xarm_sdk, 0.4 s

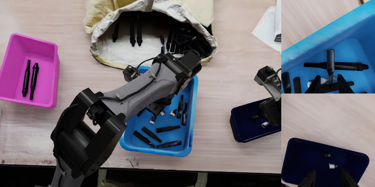R 352 -293 87, 18 15 -97, 62 -79 -1, 44. L 337 45 52, 10 23 -97, 89 -45 -2, 31. Camera 54 29 812, 37 6 -93, 16 -99 0
right.set_servo_cartesian([352.2, -293.1, 87.1, -179.6, -13.7, 38.2])
right.set_gripper_position(409)
left.set_servo_cartesian([337.1, 45.3, 52.5, -178.9, -14.3, 62.8])
left.set_gripper_position(288)

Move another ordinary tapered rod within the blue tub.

right.set_servo_cartesian([352.4, -293.1, 87.3, -179.7, -13.7, 38.2])
right.set_gripper_position(416)
left.set_servo_cartesian([337.1, 42.3, 33.7, -179.5, -14.1, 62.5])
left.set_gripper_position(280)
